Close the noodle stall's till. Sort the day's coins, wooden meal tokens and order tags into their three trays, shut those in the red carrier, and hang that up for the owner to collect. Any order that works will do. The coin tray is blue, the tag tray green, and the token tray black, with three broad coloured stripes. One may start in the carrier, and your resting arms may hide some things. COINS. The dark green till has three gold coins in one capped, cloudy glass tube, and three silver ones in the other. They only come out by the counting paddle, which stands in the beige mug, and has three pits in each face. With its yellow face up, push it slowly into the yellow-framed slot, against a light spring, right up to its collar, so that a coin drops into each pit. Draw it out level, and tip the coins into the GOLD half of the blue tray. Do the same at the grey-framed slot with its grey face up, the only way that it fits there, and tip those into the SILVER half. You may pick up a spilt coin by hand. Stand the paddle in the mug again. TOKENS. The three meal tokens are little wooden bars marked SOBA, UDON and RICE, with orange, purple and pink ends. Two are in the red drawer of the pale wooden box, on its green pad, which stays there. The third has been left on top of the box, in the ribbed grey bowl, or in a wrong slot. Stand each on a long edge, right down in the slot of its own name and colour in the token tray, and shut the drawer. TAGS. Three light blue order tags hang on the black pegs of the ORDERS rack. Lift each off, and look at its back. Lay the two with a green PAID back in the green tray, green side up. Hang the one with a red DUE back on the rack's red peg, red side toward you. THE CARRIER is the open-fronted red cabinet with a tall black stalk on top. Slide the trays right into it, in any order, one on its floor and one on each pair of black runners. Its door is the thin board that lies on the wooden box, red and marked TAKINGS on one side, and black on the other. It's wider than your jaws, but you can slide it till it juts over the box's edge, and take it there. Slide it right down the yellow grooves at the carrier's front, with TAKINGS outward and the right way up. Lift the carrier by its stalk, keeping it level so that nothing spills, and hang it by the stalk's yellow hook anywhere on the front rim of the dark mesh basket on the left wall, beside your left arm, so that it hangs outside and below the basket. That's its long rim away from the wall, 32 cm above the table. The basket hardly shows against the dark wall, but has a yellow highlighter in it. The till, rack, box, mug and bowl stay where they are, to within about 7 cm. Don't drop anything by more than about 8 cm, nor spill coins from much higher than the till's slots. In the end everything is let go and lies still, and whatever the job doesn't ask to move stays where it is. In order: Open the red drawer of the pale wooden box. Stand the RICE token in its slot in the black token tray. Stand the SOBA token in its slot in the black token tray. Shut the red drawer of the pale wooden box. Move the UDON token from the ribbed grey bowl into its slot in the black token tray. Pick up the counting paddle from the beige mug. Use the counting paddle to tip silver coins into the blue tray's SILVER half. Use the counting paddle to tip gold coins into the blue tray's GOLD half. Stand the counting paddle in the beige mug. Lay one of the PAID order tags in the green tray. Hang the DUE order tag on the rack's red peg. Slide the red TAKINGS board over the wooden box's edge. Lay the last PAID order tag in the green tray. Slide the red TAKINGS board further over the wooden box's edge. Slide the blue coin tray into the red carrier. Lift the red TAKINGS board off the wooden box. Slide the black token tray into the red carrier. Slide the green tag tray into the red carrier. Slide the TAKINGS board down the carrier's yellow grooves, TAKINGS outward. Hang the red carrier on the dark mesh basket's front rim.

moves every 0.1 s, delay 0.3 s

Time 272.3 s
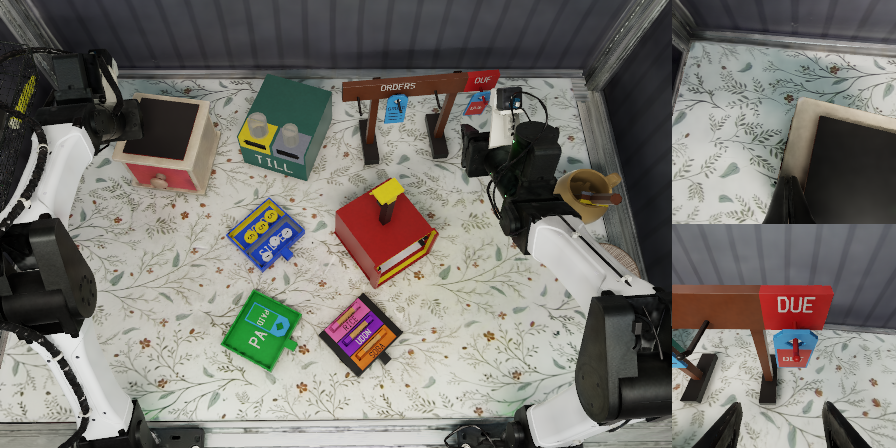C567 R563688378488542590599500514054 L405702390491581558599501513000

R476505495481505498500 L500503499
R470509494478505497500 L500503499
R471513491475507496500 L500503498
R473509493477508496500 L500503499
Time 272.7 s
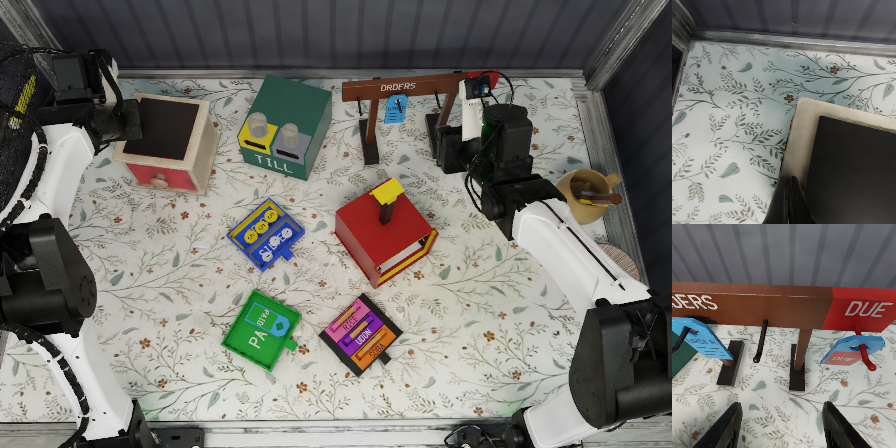C567 R550686378484554583598501518054 L405702390491581558599501513000

R473507490478507496500 L500503499
R480508487479506496500 L500503499
R485508488480506495500 L500503499
R490508487483505496500 L500503499
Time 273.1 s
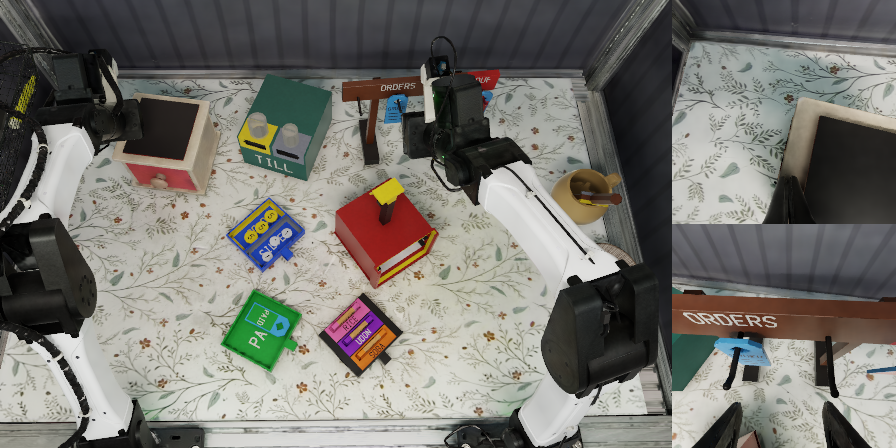C567 R537686380487567573599501517054 L405702390491581558599501513000

R493507487486505496500 L500503499
R495505488489504497500 L500503499
R496502491491503497500 L500503499
R498501492493503498500 L500502499
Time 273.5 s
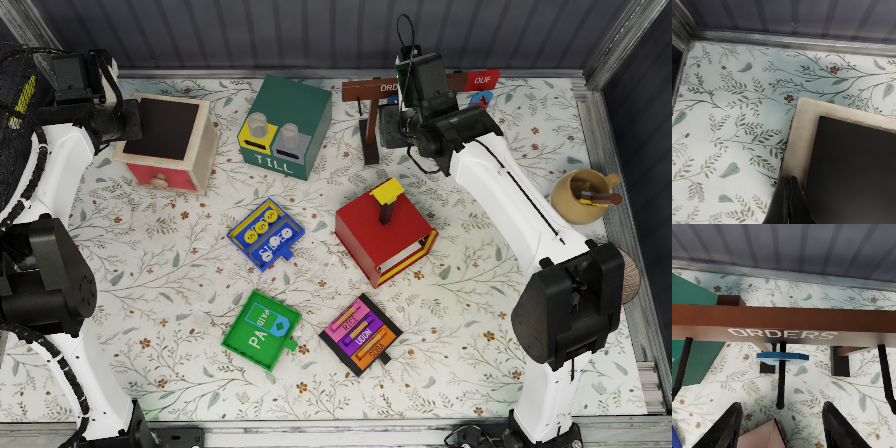C567 R530686381490576564599501515054 L405702390491581558599501513000

R503502493495503498500 L500502499
R508504494496503498500 L500502499
R510505496496503498500 L500502499
R512506497497503498500 L500502499
